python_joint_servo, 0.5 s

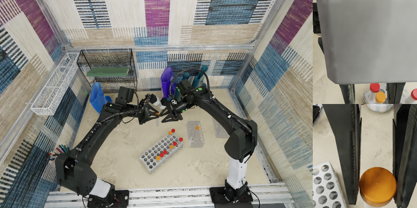R joints 28 111 109 -65 -55 -63, 315 23 252, -21 82 -54, 97 23 -1, 35. L joints -21 86 82 -42 47 38, 315 53 286, 17 -85 -49, -98 -20 1, 20. Camera -107 58 887, 63 -1 -78, -3 -100 -1
right.servo_j([0.493, 1.943, 1.902, -1.133, -0.951, -1.103])
right.gripper.move(0.035)
left.servo_j([-0.370, 1.502, 1.425, -0.731, 0.828, 0.662])
left.gripper.move(0.020)

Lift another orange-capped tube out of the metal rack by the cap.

right.servo_j([0.556, 1.959, 1.919, -1.070, -0.849, -0.994])
right.gripper.move(0.037)
left.servo_j([-0.368, 1.502, 1.425, -0.731, 0.830, 0.662])
left.gripper.move(0.016)
